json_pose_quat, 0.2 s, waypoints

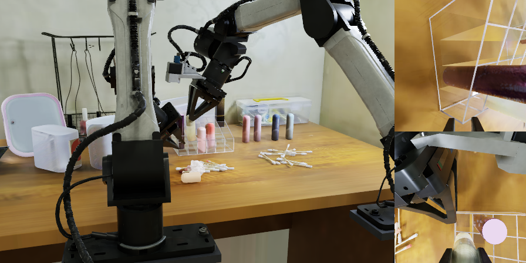R 416 68 101, 0 53 -85, 100 4 3, 21. L 397 106 38, 40 -61 -68, -7 -76 65, 14. Camera -484 261 292, 94 -22 -25, -22 -97 0
{"right": {"position": [0.416, 0.068, 0.101], "rotation": [0.188, -0.665, -0.695, -0.198], "gripper": 0.021}, "left": {"position": [0.397, 0.106, 0.038], "rotation": [0.344, 0.916, 0.040, 0.204], "gripper": 0.014}}

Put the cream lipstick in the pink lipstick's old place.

{"right": {"position": [0.419, 0.070, 0.099], "rotation": [0.189, -0.663, -0.695, -0.204], "gripper": 0.015}, "left": {"rotation": [0.344, 0.916, 0.039, 0.205]}}
